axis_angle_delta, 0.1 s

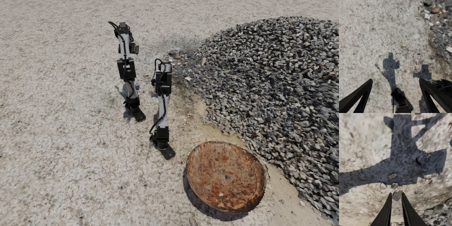R 269 170 56, 0 -2 -100, 79 61 -1, 18. L 137 429 315, 29 38 -88, 78 -62 0, 92. Camera -350 -758 1087, 38 54 -75, 82 -57 0

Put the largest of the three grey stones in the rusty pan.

right position: 0.1 -1.3 3.5; rotation: 0.57 -0.34 -0.75 5.1; gripper: 1.3
left position: 0.0 0.0 0.0
